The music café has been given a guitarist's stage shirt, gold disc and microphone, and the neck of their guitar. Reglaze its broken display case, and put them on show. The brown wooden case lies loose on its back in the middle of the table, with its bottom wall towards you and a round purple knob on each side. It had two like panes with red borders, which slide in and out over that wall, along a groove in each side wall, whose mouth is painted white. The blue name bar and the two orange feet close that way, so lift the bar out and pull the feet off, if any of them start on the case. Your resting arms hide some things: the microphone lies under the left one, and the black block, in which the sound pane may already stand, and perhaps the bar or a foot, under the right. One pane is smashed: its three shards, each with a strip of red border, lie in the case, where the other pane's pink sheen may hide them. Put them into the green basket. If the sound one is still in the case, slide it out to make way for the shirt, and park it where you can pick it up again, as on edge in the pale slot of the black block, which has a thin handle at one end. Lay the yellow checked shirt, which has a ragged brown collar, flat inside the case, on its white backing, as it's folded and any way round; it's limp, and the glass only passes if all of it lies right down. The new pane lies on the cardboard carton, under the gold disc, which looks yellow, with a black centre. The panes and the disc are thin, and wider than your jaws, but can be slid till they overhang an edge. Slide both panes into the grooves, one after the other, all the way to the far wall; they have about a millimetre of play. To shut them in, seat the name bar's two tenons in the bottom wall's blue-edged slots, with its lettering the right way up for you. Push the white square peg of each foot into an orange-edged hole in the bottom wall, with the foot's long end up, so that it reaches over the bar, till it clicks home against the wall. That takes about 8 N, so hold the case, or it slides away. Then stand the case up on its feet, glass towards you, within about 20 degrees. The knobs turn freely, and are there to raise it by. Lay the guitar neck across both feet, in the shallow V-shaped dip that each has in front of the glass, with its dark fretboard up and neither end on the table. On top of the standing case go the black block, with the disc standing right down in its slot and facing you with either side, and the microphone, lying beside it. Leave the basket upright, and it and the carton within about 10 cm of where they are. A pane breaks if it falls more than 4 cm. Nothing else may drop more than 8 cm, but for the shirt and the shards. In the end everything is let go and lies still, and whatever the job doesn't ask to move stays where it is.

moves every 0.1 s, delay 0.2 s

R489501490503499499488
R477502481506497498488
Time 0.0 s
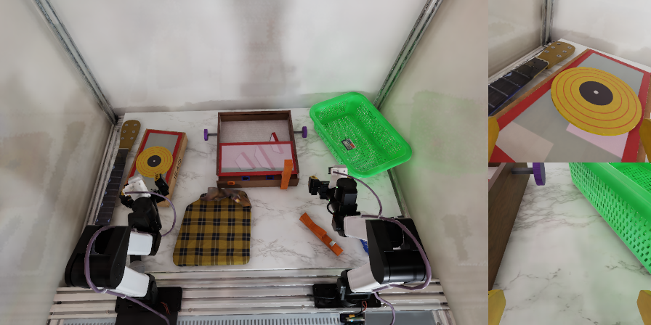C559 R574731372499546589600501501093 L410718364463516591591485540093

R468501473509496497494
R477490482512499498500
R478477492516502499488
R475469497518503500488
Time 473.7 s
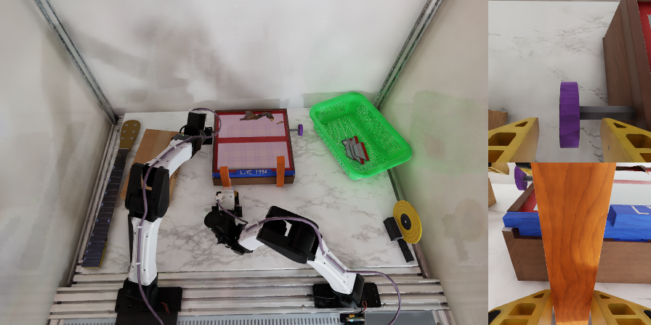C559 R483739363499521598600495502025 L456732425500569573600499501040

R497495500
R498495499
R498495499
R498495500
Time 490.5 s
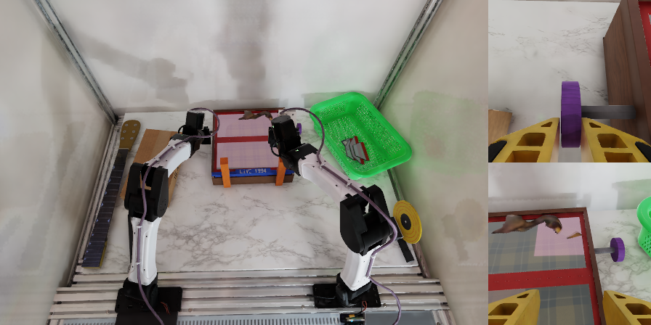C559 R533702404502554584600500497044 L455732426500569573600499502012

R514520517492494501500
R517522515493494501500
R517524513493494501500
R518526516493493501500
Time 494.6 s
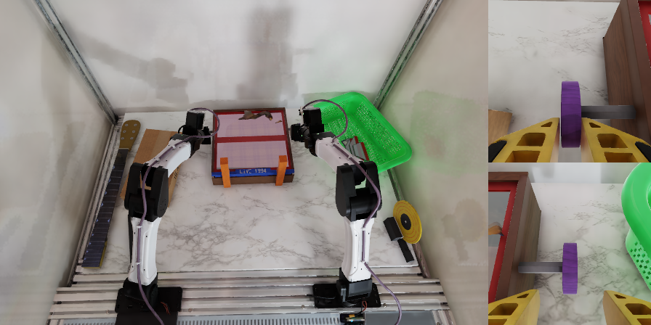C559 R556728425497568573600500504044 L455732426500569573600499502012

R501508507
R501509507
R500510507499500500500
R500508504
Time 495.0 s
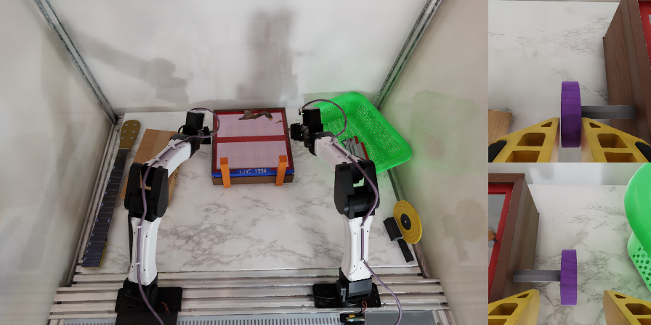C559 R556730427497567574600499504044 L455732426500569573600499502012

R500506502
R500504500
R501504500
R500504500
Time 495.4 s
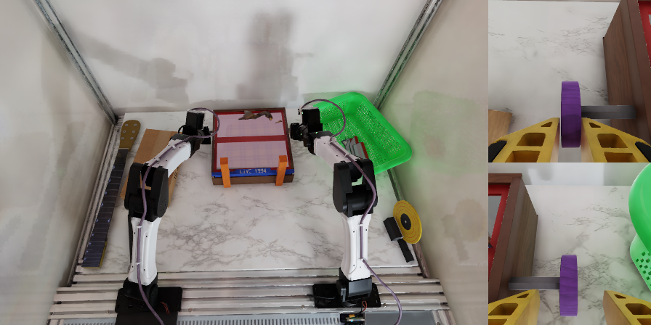C559 R556731428497567574600499504044 L455732426500569573600499502012

R501505499
R501506498
R501504498
R500503498
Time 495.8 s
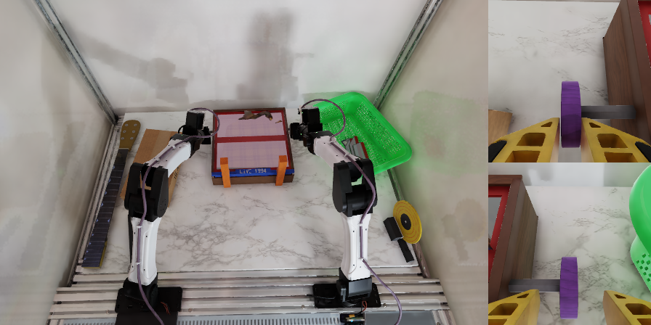C559 R556731429497567574600499504044 L455732426500569573600499502012

R500502498
R500502498
R500502498
R500502498
R500502498
R500502498
R500502498
R500502498
R500502498
R500502498
R500502499
R500502498
R500502498
R500502499
R500502499
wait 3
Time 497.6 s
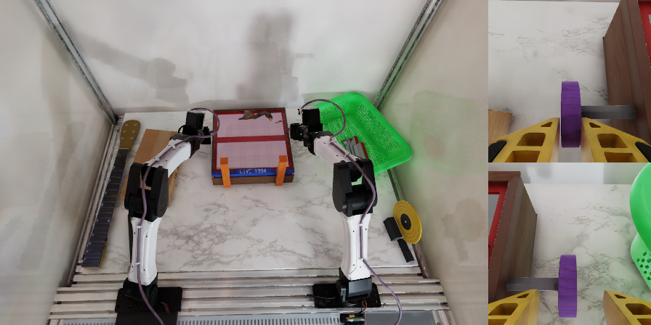C559 R556732428497568573600500504044 L455732426500569573600499502012

R500501500500500499460
R500501500500500499460
R500501500500500500478
R502501500500500499489
R501501500500500499489
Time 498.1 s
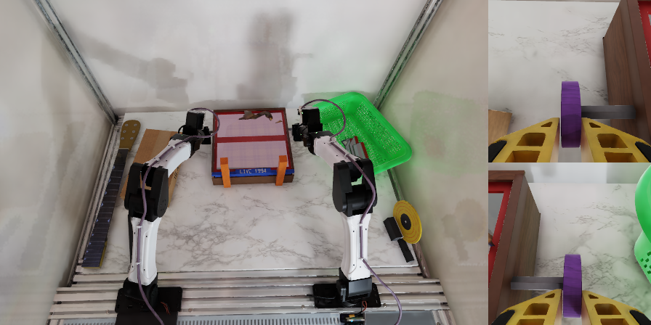C559 R556732428496568573600501505012 L455732426500569573600499501012

R502501500500500499489
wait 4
R502498499 L500497499
R502495499 L500494499
R501482498502500499490 L500481499502500499490
R501468498504500499490 L501468498504499499490
R501456497505500500490 L501457497505499498490
R501443496507501500490 L502445496507499498490
R502431490507501500490 L502433490507499498490
R502419486508501500490 L501421485508499498490
R500420492511500500490 L500422491510499498490
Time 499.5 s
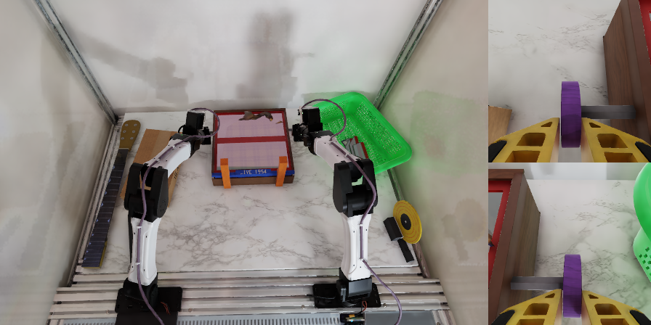C559 R556731427496570571600501505012 L455732424500570571600499501012

R499425500514500500490 L499427498512499498490
R499422496515500500490 L498424494513498498490
R499417490515500500490 L497419487512498498490
R499419492515500500490 L497421488513498498490
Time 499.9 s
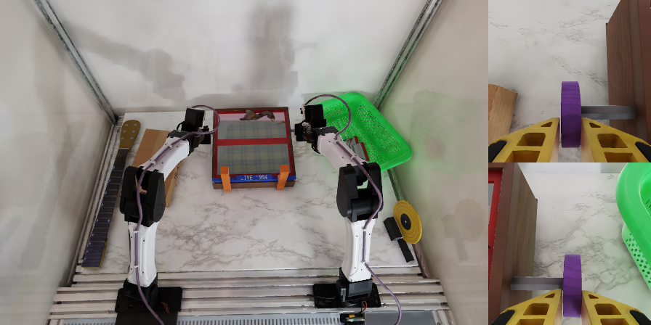C559 R557725421497574568600501504012 L456725420501573568600499500012

R499423498516500500490 L496427493514498498490
R499423494516500500490 L495427489514497498490
R499421487516500500490 L495425481513497498490
R499424489516500500490 L495429484513497498490
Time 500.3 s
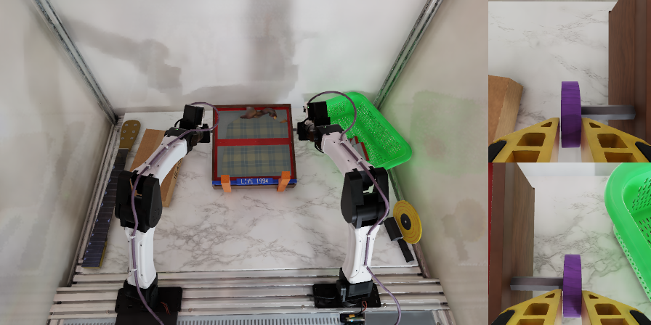C559 R558717417497574567600501503012 L457717415501573569600499500012

R499428496517500500490 L494433490513496498490
R498427492517500499490 L493433485513496498490
R498425483517500499490 L493431477513496498490
R498427486517500499490 L492434479513496498490
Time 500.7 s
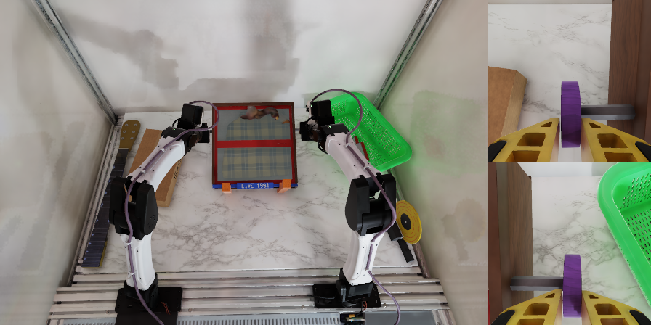C559 R558711411497575567600501503012 L458711410502573568600499499012

R499423479517500500490 L493429473513496498490
R499426474516500500490 L493431469513496498490
R499430468516500499490 L492436462512496498490
R499433462515500499490 L492439456511496498490
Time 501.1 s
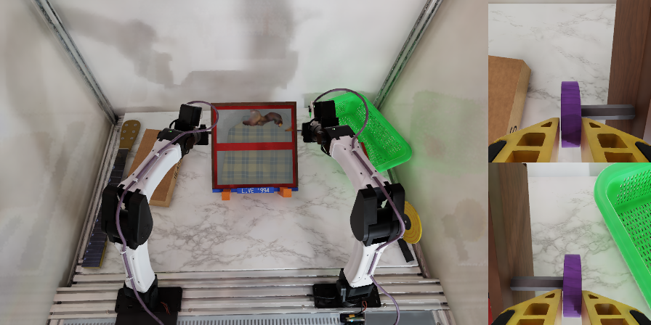C559 R558703403497574567600501503012 L458703402502572569600499499012

R499442472514500499490 L492447466511496498490
R500452471512500499490 L492457466509496499490
R500460469510500499490 L491464464508496499490
R500464472510500499490 L491468467507496499490
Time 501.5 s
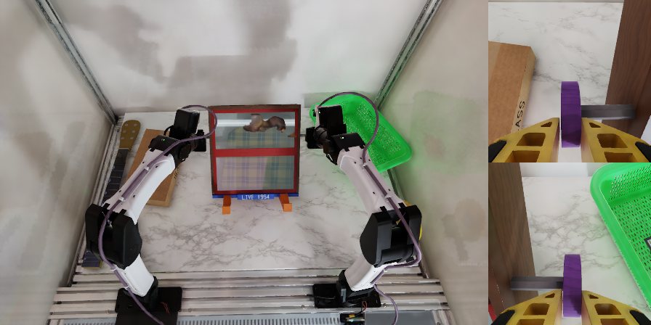C559 R558695392497572569600501503012 L458695391502571570600498499012

R501470466508501499490 L490474462505496500490
R502477462505501498490 L490480459503496501490
R502482464504501498490 L490484461503496501490
R503487459503501498490 L490488456502496502490
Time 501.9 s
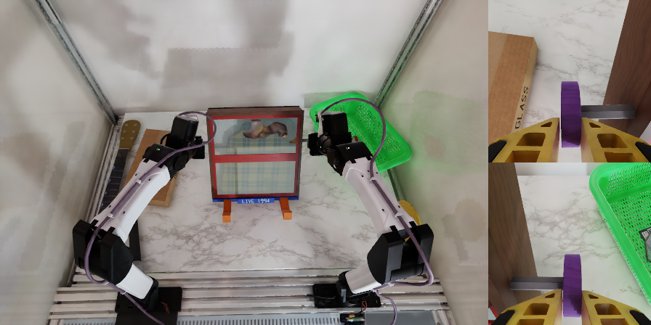C559 R558691383497571571600501504012 L458691382501570571600498500012

R503492455 L490493454501496502490
R503494461 L489496460501496502490
R503499463 L490500462500496502490
R503502467 L490503466500496502490
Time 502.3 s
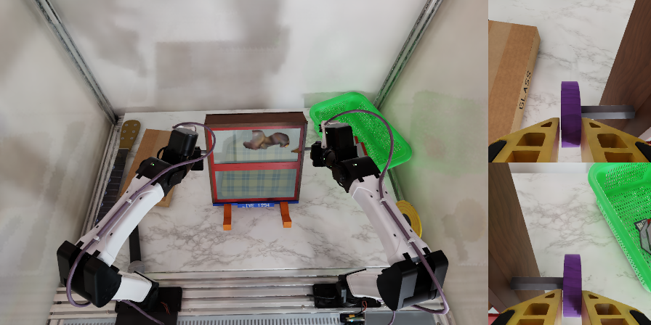C559 R559687370497568573600500504012 L458687368501569573600498500012

R503503474 L490503473500496502490
R503505474 L490505473500497502490
R503506476 L490507475499497502490
R503507475 L491507475499497502490
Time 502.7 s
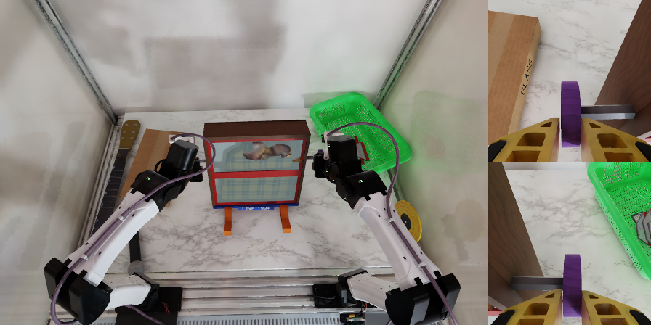C559 R559687363497567574600500504012 L458687361501568573600498500012

R503508477498501498490 L491508477498497502490
R503508479497501498490 L491508479498497502490
R503508481497501498490 L491508481498497502490
R503508484497501498490 L491508483498497502490
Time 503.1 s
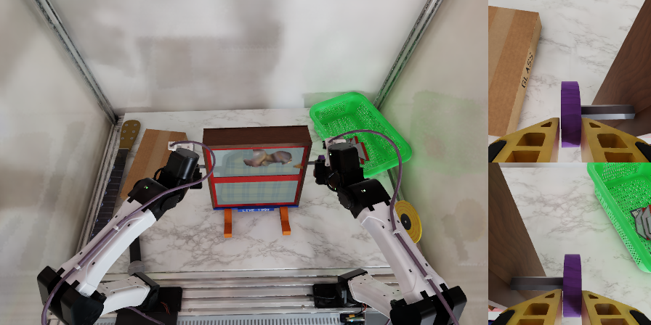C559 R559687359497567575600500504012 L458687356501567574600498500012

R502508484 L492508484498498502490
R502507484498500499490 L493507484
R501507484 L494507484499499501490
R501507486 L493507486
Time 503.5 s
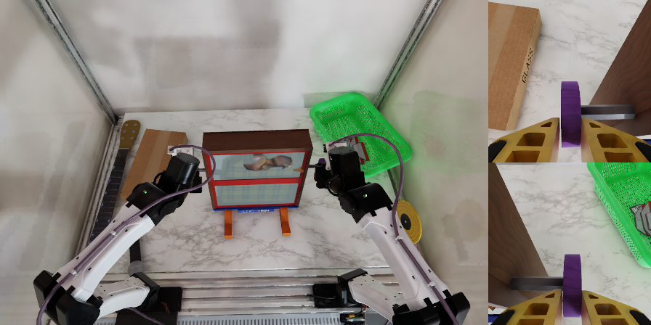C559 R559687356497567574600500504012 L458687354501567574600498500012

R501506489 L493507489
R501506492 L493506492
R501506493 L493506493
R501506493 L493506493
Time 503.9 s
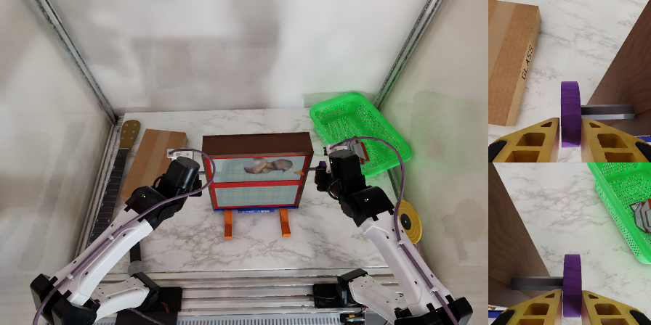C559 R559687354497567574600500504012 L458688352502567574600497500012

R501506493 L494506494
R501505494 L494505495498498502490
R501505495 L494505496498498502490
R501505495 L494505497498498502490
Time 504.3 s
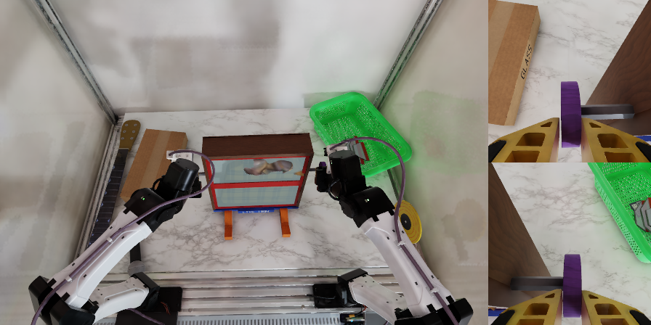C559 R559687354496567574600500505012 L459688351503566575600497499012

R501505495 L494505497498498502490
R501505496 L494505497498498502490
R501505496 L494505498498498502490
R501505496 L495504499498498502490
R501506492 L494504495498498502490
R502506489 L494504492498498503490
R502507486499501499490 L493504490498497503490
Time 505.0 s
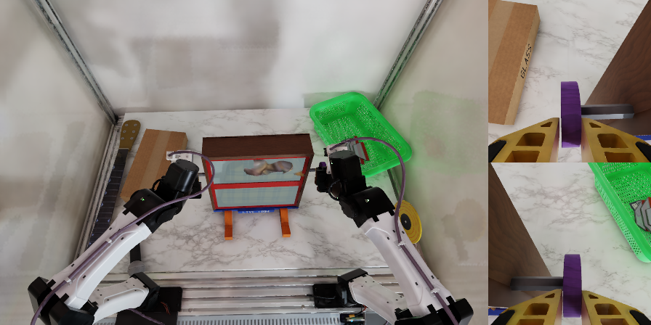C559 R559687353496567574600500505012 L459688351503566575600496499012

R503506487 L493504492498497503490
R502505488 L493503492499498503490
R501504488 L495502493
R501503488 L496502492500499502490
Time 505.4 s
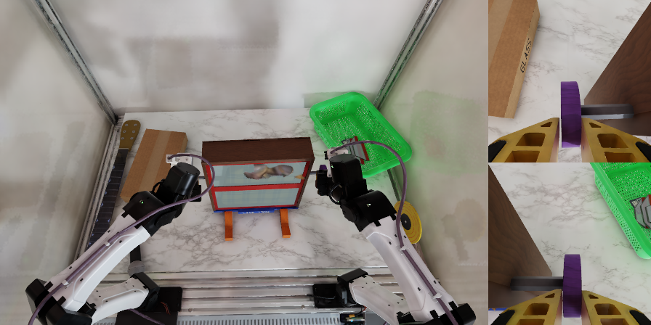C559 R559688351496568574600500505012 L459688348503568574600496500012

R501503490 L495501495
R501502493 L495500498
R501501496 L495499500501498502490
R501502496 L495499500501498502490
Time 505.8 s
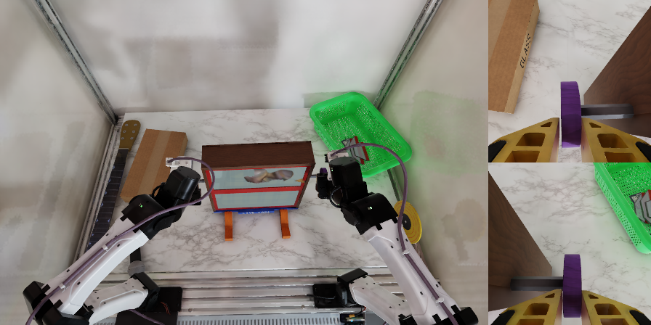C559 R559688349497569573600500505012 L459689346503568573600496499012

R501501496 L495500500501498502490
R501501496 L495500500
R501501496 L495500500
R501501497 L495500501
R501501498 L495500501
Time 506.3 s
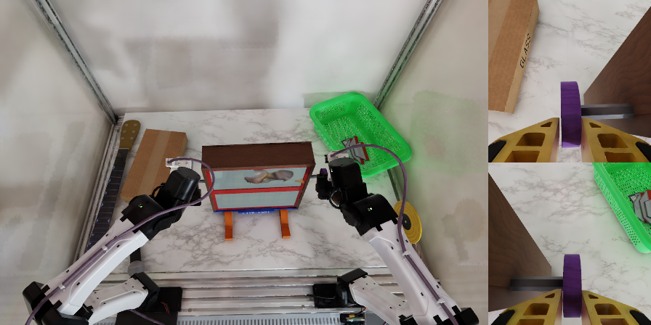C559 R559688348497568573600500504012 L459689345503568574600496499012

L495500502
L496500502
L496500502
R500501499500500500533 L497500502500498502529
R500501499500500500533 L499500501500498502529
R501501498499500500525 L499499501500497502525
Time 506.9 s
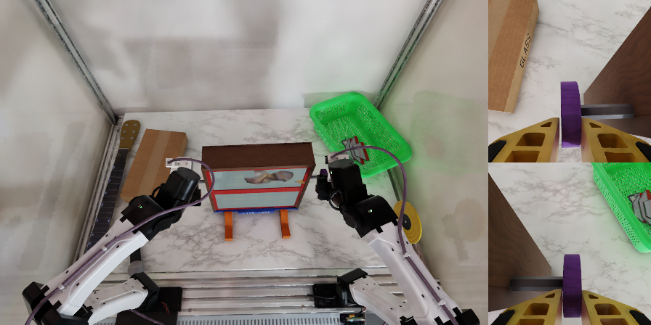C559 R559689348498568573600499504015 L459689345503568573600496499015

R502496499500501500500 L502494506503496498500
R504492492498501499500 L500489503504495498500
R506488485497502499500 L498486498504495498500
R506473479 L500477490504495497500
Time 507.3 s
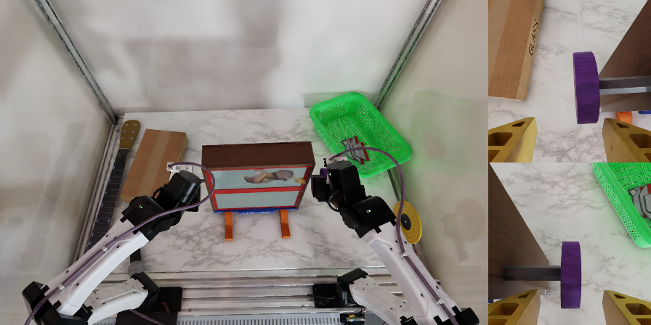C559 R560691347499570571600497504044 L456692341499573568600504497043

R505456477502503501500 L502467485505496494500
R505445476506504502500 L503458484506495491500
R511455480509509504500 L498466486502495488500
R518470484511515506500 L494480487496495486500
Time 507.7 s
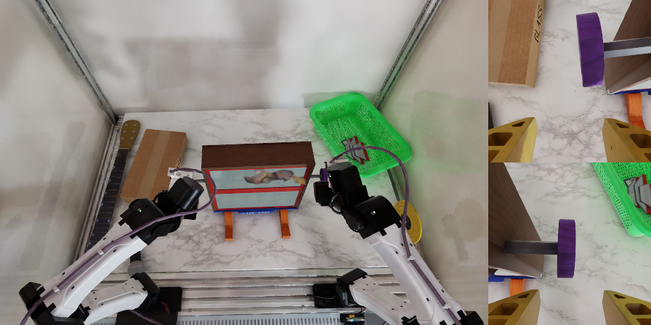C559 R560685340501573569600494506044 L455690334497576565599510493043

R525495489509519506508 L487498490492495486500
R526513494508521505508 L484507493489494485500
R526526498507520504500 L485512496489495486500
R525521502508521504505 L485518495488497488505
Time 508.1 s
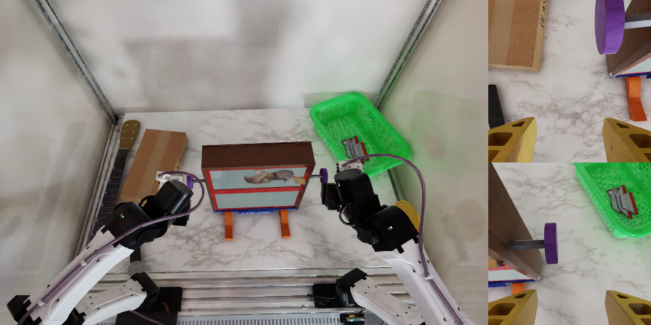C559 R566683335509569572600494493051 L448689328498581558600504497043

R526512504510522505505 L485521495487497489505
R527505505512523505500 L484519495489497490500
R527505505512523505505 L482518496490497490500
R526506505512522504505 L481518496491497491500
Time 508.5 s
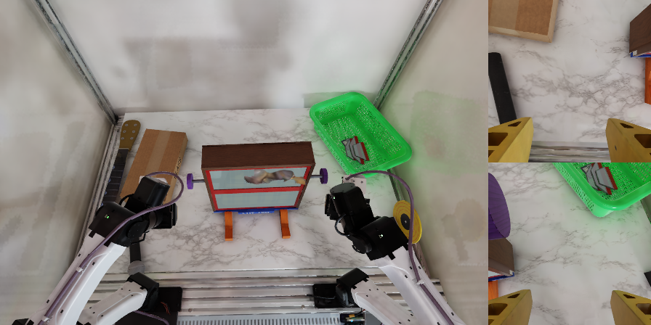C559 R574695332523569569597491477055 L437697323497590542600501504047

R526505505512522504500 L480518498492496492500
R526504505512522503506 L480519499493496493500
R526503505512522503506 L479520500494496494500
R525503505512522503500 L476521501494495495500
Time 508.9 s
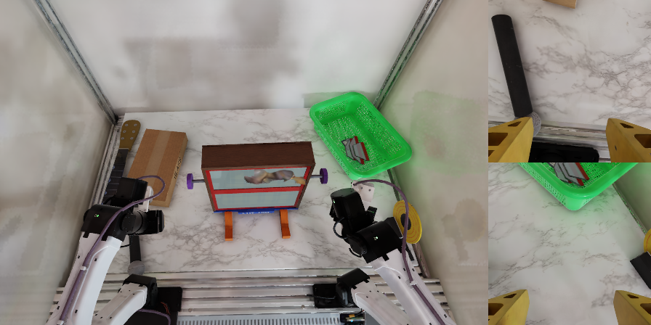C559 R580701331534568565592490462061 L428704319497595530599500511047

R518498505511517503500 L486513506497497495500
R517498506511517502505 L485514507497497496506
R519500506511518502505 L481518506496496497506
R523504504511520501500 L473525502494493497500
